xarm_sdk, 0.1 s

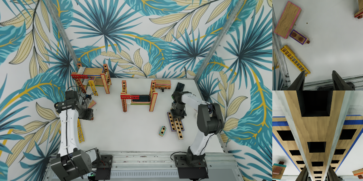R 271 -263 45, -26 -2 -97, 5 -100 0, 31. L 236 361 200, 32 -5 -95, -18 -98 -1, 49. Camera -114 65 896, 62 -2 -78, -1 -100 2
right.set_servo_cartesian([270.9, -263.4, 44.5, 179.8, 15.1, 2.8])
right.set_gripper_position(283)
left.set_servo_cartesian([236.1, 360.9, 200.4, -179.6, -18.8, -10.2])
left.set_gripper_position(445)

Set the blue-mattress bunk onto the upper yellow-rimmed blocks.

right.set_servo_cartesian([266.1, -261.6, 72.0, 181.4, 16.0, 4.1])
right.set_gripper_position(0)
left.set_servo_cartesian([300.6, 363.1, 222.9, -165.1, -28.4, -18.9])
left.set_gripper_position(449)
